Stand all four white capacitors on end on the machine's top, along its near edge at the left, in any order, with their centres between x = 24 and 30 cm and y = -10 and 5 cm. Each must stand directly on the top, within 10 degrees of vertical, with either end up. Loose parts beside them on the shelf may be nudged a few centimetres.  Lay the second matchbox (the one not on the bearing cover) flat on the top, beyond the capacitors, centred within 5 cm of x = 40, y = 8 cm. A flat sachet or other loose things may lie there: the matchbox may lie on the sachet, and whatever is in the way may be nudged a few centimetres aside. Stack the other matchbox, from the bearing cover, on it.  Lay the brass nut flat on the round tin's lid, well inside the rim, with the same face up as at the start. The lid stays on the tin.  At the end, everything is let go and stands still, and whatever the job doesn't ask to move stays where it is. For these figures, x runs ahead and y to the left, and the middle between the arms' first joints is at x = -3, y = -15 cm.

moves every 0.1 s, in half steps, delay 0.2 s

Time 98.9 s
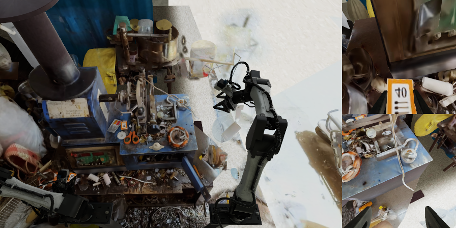C555 R551694409428565527535500594067 L366769341507549587599506489031

L565410510472504473500
L569412516472500473500
L574420525474494476500
L578426527476490476500
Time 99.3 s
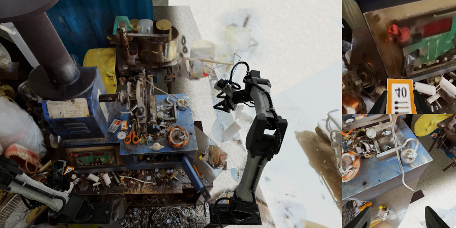C555 R551694409428565527535500594067 L373749345513558581598505481031

L577430533478484478500
L575430535480480480500
L583434536483476482500
L585438534483472482500
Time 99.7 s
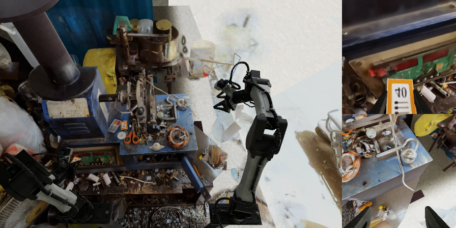C555 R551694409428565527535500594067 L385736352515561578598503479031

L578456525485468483500
L561468517487464485500
L541482512487462487500
L535482517497464492500
